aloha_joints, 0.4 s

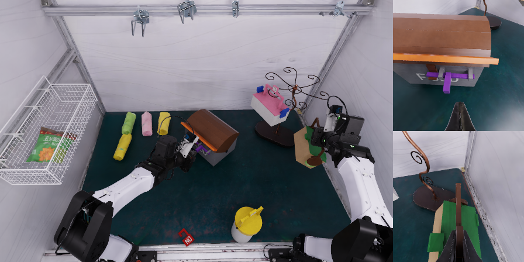R joints -18 74 68 -29 -1 -3, 377 -423 263, 79 -24 -57, -26 -96 3, 9. L joints -28 83 49 2 16 9, 355 66 166, 60 -63 -50, -72 -69 0, 0. Camera -133 63 875, 65 -1 -76, -2 -100 0
[-0.489, 1.451, 0.858, 0.039, 0.287, 0.154, 0.00, -0.316, 1.286, 1.183, -0.504, -0.019, -0.061, 0.09]

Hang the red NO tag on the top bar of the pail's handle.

[-0.489, 1.451, 0.858, 0.038, 0.287, 0.154, 0.00, -0.366, 1.376, 1.496, -0.786, -0.057, -0.088, 0.00]
